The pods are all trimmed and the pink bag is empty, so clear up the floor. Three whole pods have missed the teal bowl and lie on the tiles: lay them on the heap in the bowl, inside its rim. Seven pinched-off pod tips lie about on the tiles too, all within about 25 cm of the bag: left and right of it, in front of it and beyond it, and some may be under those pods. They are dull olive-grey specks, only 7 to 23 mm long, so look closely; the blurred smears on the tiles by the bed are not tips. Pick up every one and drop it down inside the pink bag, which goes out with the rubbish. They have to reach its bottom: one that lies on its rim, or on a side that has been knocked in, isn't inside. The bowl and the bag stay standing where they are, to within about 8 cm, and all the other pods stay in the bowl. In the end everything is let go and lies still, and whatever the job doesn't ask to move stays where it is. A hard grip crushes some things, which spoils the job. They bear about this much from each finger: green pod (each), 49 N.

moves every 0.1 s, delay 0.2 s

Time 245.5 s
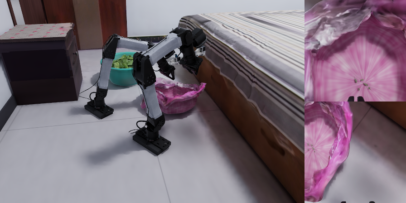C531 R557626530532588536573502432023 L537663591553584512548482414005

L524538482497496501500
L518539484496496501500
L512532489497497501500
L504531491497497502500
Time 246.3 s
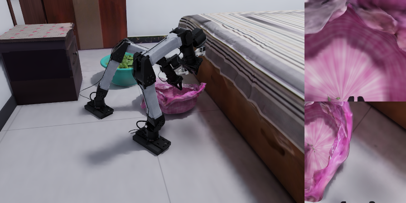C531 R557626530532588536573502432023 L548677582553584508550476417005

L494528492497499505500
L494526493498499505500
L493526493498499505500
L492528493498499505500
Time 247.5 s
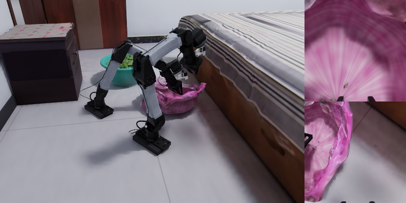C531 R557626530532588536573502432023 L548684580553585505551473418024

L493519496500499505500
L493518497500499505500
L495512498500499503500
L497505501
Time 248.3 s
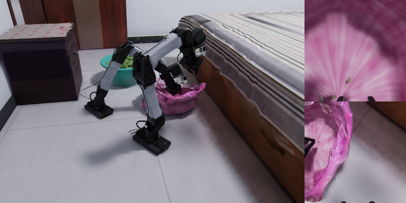C531 R557626530532588536573502432023 L545689578549587504553475419024

hold
hold
L503488503501501501500
L507478505
L505459512502501502500
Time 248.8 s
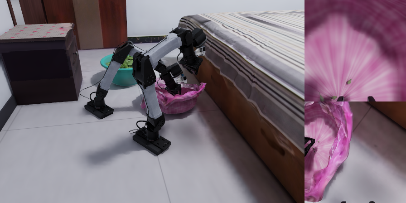C531 R557626530532588536573502432023 L546689579549587505553475419024

L500448518503501503500
L487450535504500506500
L477453550505499509500
L474465554504498509500
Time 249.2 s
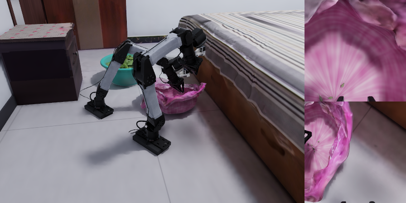C531 R557626530532588536573502432023 L550677581551586506552475418024

L477474549504499507500
L480488542503501507500
L484494539502501506500
L489496541502501505500
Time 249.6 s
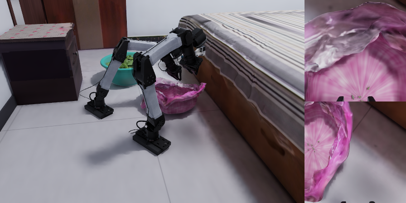C531 R557626530532588536573502432023 L545665599547587512557481420024

L491499543501501504500
L492503542501502503500
L492505541501502503500
L493507540501502502500
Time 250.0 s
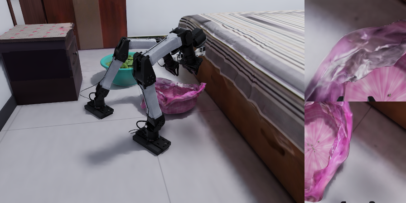C531 R557626530532588536573502432023 L542664614544588517560485421024

L496508540
L496512539500502502500
L497514538500502502500
L497519535500502502500
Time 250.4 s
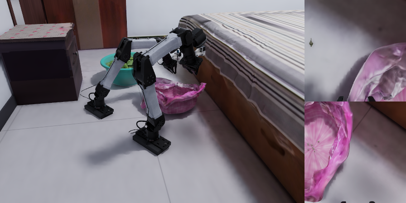C531 R557626530532588536573502432023 L540666628542589520562488422024

L496523533500503502500
L498527531500503502500
L501527532501502501500
L504529530501502501500
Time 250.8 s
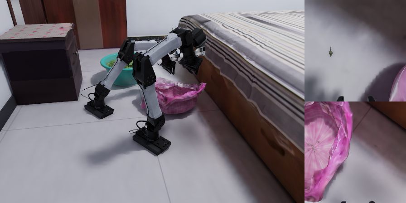C531 R557626530532588536573502432023 L538674640538590521563491423024

L504529528502502500500
L504519519
L504518515502501500500
L505517511
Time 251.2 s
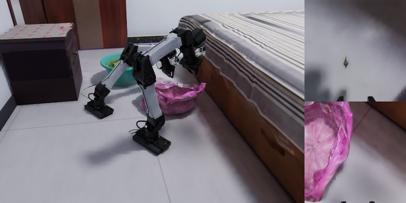C531 R557626530532588536573502432023 L537685649535591522564493423024

L505521510501501501500
L504520509501501502500
L503516508502501502500
L503510506
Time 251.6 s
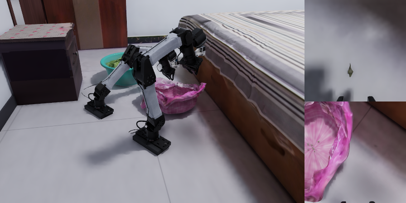C531 R557626530532588536573502432023 L538691651534591522564494423024

L503507505503501501500
L503508503
L502512501
L501514501501501503500
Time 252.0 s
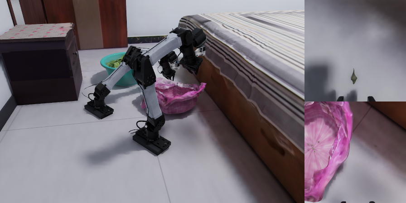C531 R557626530532588536573502432023 L538694653533591524564497424024

L501516500500501503500
L500514499
L501508499
L503501499
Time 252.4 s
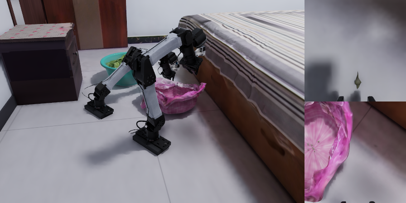C531 R557626530532588536573502432023 L538697654531592525565499424024

L503500499
L503500499
L503500499
hold
hold
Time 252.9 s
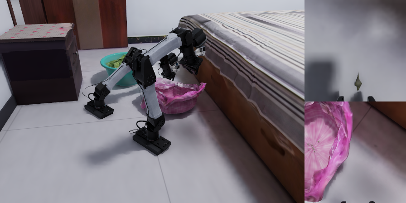C531 R557626530532588536573502432023 L538698654530592525565499424024

hold
hold
hold
hold
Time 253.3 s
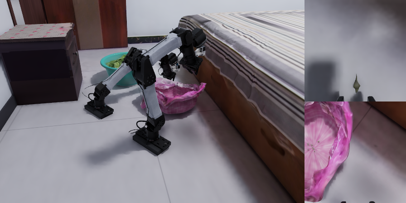C531 R557626530532588536573502432023 L539698654531592525564499423024

L502505502
L505509503
L505510503
L502510501
L500508500
L501505500
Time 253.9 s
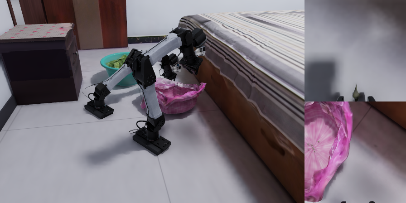C531 R557626530532588536573502432023 L540701655531592525564499423024

L501504500
L501505500
L501506501
L501508500
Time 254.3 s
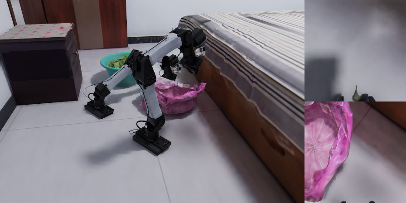C531 R557626530532588536573502432023 L540702655530592524564499423024

L501510500
L500511500
L500512500
L499511499
L499510499
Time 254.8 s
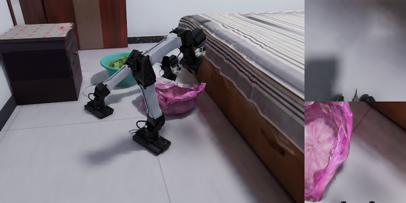C531 R557626530532588536573502432023 L540703655531592525564499423024

L499508499
L499507499
L499507499
L499507499
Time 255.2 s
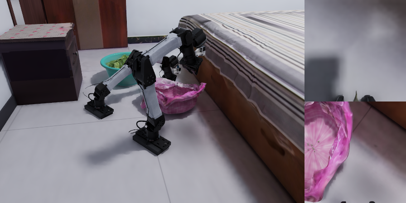C531 R557626530532588536573502432023 L541704655531592525564499423024

L498507498
L497507497
L495507497
L494507496498499503500
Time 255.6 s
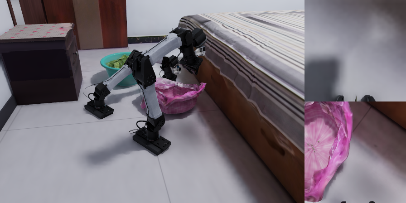C531 R557626530532588536573502432023 L542704656532591526564499423024

L493507495498500503500
L493507495498500503500
L494507495498500503500
L494507496498500504500
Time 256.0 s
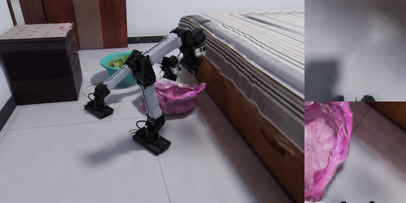C531 R557626530532588536573502432023 L542704656533590527564499423024

L494507495497500504500
L495505496498500503500
L495503496498500503500
L496503496498500503495
L496504496498500503495
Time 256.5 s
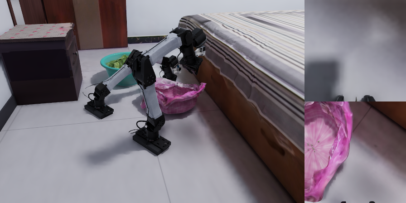C531 R557626530532588536573502432023 L542704656533590527564499423024

L496504497498500503495
L497504498498500502495
L497504498499500502495
L498504499499499501495
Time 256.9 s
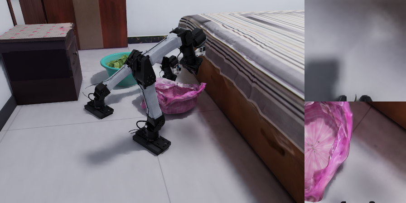C531 R557626530532588536573502432023 L541704655532591526564500423018

L499504500499499501495
L499503500499500500495
L499503500500500500495
L499503500500500500495
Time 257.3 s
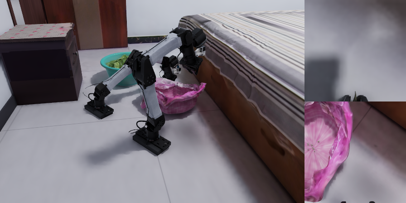C531 R557626530532588536573502432023 L541704655531592525564500423010

L499503500500500500495
L499503500500499500495
L498497500500499500495
L497490499500500500509
L494476496
L491462493
